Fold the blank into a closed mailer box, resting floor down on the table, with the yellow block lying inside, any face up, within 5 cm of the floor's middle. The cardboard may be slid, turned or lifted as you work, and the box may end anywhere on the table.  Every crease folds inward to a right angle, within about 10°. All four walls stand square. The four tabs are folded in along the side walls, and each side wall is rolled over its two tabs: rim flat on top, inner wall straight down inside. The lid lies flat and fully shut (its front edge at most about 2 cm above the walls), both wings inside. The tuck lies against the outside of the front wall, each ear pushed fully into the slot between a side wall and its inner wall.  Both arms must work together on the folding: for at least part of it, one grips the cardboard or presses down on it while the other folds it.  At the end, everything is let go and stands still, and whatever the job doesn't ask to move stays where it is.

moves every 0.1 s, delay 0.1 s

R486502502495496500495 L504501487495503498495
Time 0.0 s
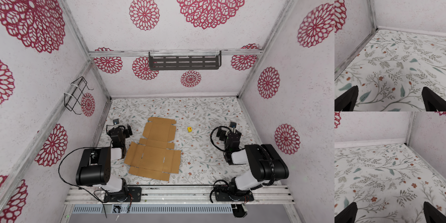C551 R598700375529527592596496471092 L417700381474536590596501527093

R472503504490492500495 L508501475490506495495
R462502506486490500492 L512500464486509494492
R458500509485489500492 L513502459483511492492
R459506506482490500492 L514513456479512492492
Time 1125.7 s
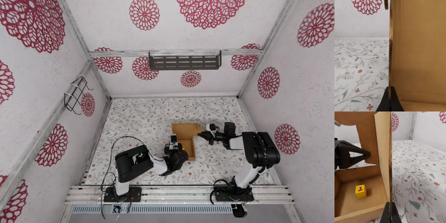C551 R545697362405515528528499596002 L504698358493515599600503507002

L500501497502497500500
L500501497502497500500
L500501497502497500500
L500501497502497500500
L500501497502497500500
L500501498502497500500
hold
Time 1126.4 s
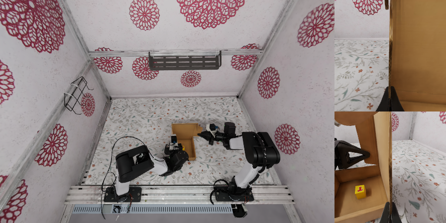C551 R545697362405515528528498596002 L504698358492514599600502508002

hold
hold
hold
L500500500500499500534
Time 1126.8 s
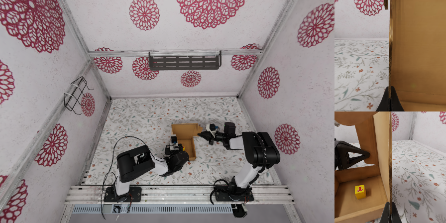C551 R545697362405515528528498596002 L504698358490513599600502509002

R500500500500500500500 L500500500500500500534
L501501501499501500520
L502503501
L503502489498502501500
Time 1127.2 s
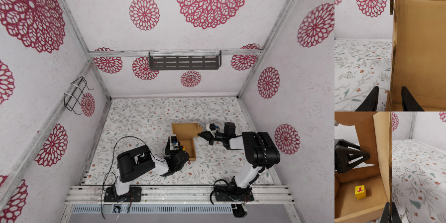C551 R545697362405515528528500596002 L504697358489512599599501511035

L504500478498502501500
L505499468498502502500
L503495466
L497480478498501500500
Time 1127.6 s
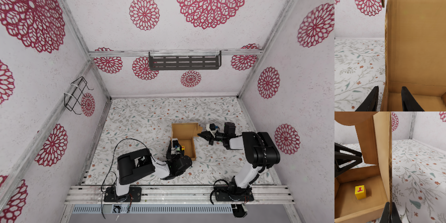C551 R545697362405515528528500596002 L506698351491512599600502509035

L491469489497501501500
L487460497497502502500
L488457499496503503500
L492473500496503504500
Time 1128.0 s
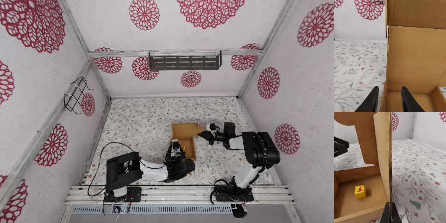C551 R545697362405515528528500596002 L506687346493512599600497507035

L494479501495504506500
L494484501494504508500
L494482501494505507500
L495484502495504505500
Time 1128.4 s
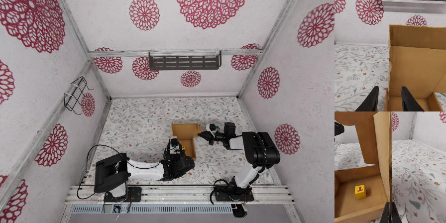C551 R545697362405515528528499596002 L505679345495513599600498506035

L495487502495504504500
L496491502495504505500
L496490502495504505500
L496489502496503504500
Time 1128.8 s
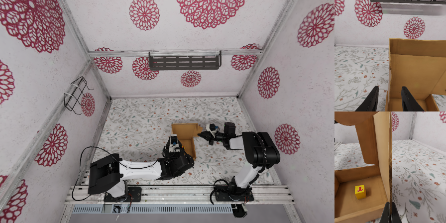C551 R545697362405515528528499596002 L505674345496514599600499504035

L496489502496503503500
L495491502496503503500
L495491502496503503500
L495491502496503503500
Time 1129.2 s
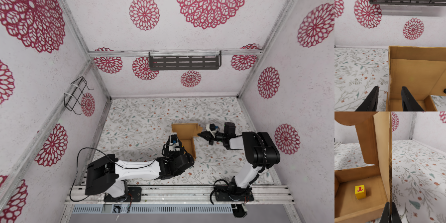C551 R545697362405515528528499596002 L505671345497515599600499503035

L496493503496503503500
L496496502497503503500
L496499502497502503500
L497499502497502503500
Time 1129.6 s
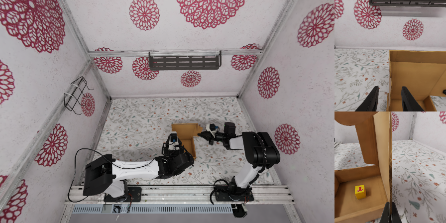C551 R545697362405515528528498596002 L504669345497515599600500503035

L497500502497502502500
L497499502497502502500
L497499502497502502500
L497499502497502502500
L497499502497502502500
L497499502497502501500
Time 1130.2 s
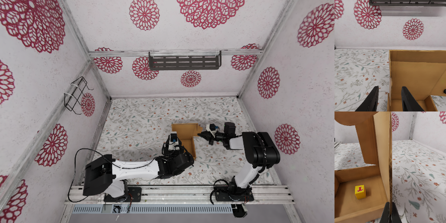C551 R545697362405515528528498596002 L504669345497516599600501503035

L497499502497502501500
L498499501
hold
hold
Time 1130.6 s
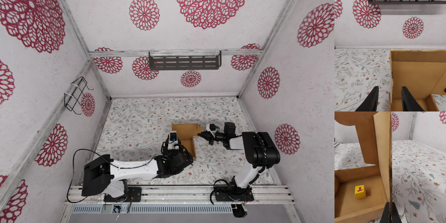C551 R545697362405515528528498596002 L504669345498517598600502502035

hold
hold
hold
hold
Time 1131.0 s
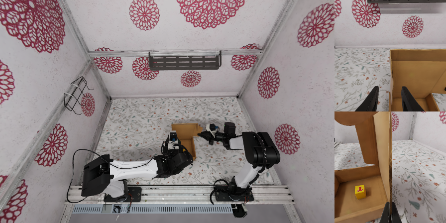C551 R545697362405515528528498596002 L504669345499518598600502501035

hold
hold
hold
L500500507500501500500
L500501514499502501500
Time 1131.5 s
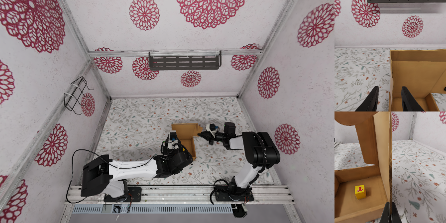C551 R545697362405515528528498596002 L504669346499519598600502501035

L500501519498502501500
L502503518498503501500
L504504512498504501500
L505504509499504500495
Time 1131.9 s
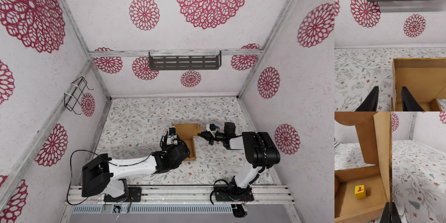C551 R545697362405515528528498596002 L502669351499521598600503501035

L505505508499503500495
L504506508500502500494
L504507509
L504508506
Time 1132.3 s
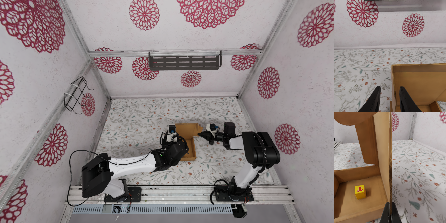C551 R545697362405515528528498596002 L503668354501521598600503499029

L504510507
L504512507
L504513507
L504512504
